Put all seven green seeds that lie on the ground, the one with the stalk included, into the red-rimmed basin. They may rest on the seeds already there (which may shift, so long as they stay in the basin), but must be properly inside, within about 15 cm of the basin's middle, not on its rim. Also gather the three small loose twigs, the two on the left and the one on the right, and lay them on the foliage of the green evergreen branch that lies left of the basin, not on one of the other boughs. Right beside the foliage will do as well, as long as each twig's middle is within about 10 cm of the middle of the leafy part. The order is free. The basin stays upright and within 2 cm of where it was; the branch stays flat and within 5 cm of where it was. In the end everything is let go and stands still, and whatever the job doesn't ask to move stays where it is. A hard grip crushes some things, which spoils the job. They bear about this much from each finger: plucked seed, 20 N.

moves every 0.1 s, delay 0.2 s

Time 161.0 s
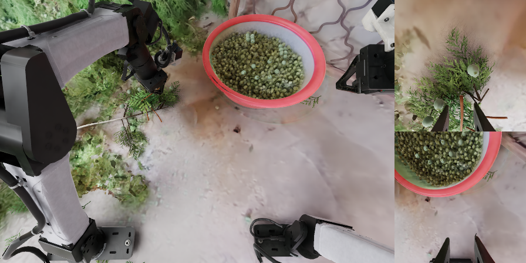C567 R570573303498592539600501502028 L468623337513599510567499426027

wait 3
L498487499501498499500
L496474497502496498500
L485456488504492497500
L475440480506489495500
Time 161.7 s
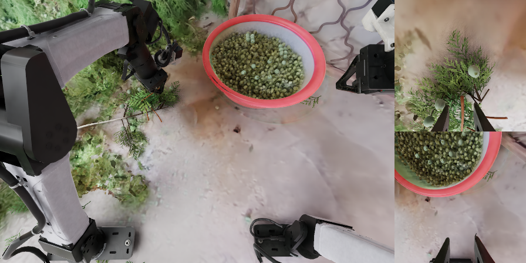C567 R570573303498592539600501502028 L468622337512599510568499427027

L464432470509487494500
L455438461509486494500
L458459459505488495500
L464475460502490495500
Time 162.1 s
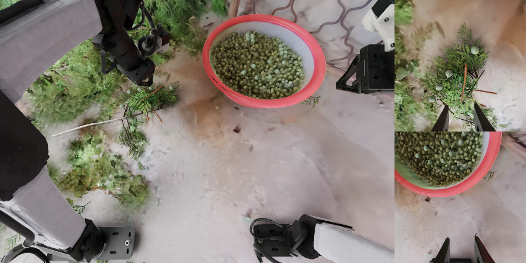C567 R570573303498592539600501502028 L459604331514597521576503435027

L469483463500492495500
L478489469499494496500
L479487470501495496500
L476487467502495496500
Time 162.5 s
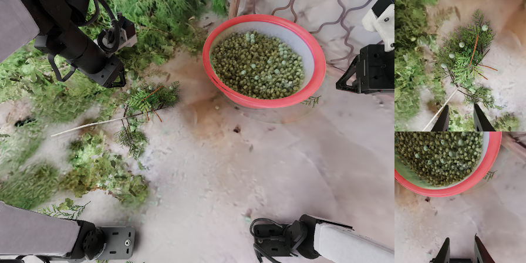C567 R570573303498592539600501502028 L447596322514596526583502444027

L470485463502494495500
L478487470502496496500
L480490470502497496500
L480494468501497496500
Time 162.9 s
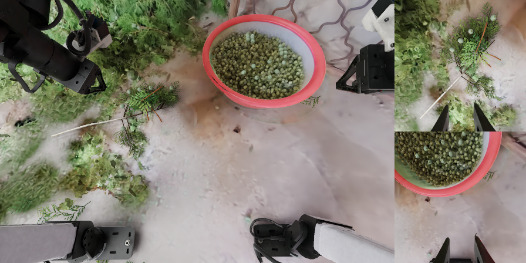C567 R570573303498592539600501502028 L438591315514594530588502452027

L478494467501496496500
L483492471502498496500
L491495477501500497500
L494499479501501497500
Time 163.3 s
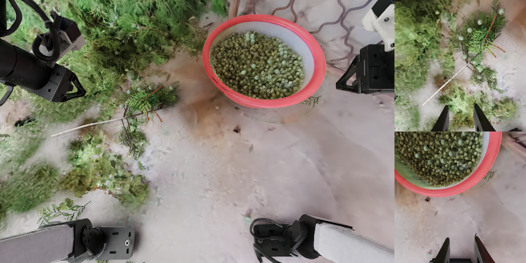C567 R570573303498592539600501502028 L430587309514593534591501458027

L495500480500500497500
L494500480500500497500
L496499482501500497500
L498500483500501497500
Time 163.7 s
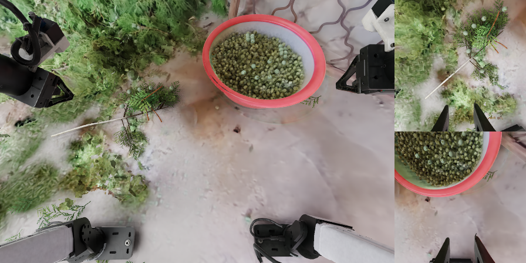C567 R570573303498592539600501502028 L426586306514593535592501460027

L499501483500501497500
L499501483
L499501484501500497500
L501501485
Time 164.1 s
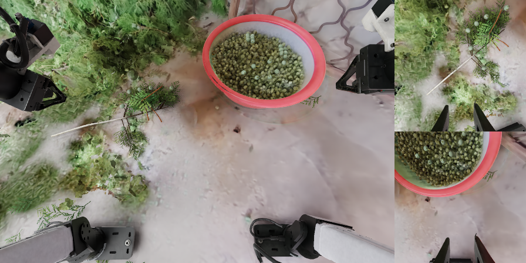C567 R570573303498592539600501502028 L423585304515592536592501461027

L503502487
L505503489
L505504489499502498500
L505504489
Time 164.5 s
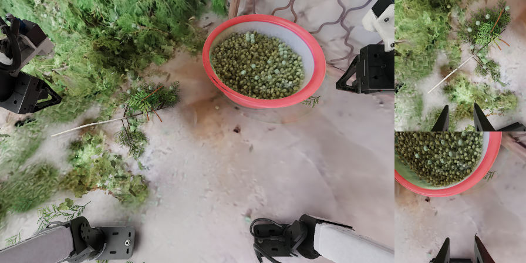C567 R570573303498592539600501502028 L423585302515592537592500462027

L503502492
L502500495
L501501497
hold
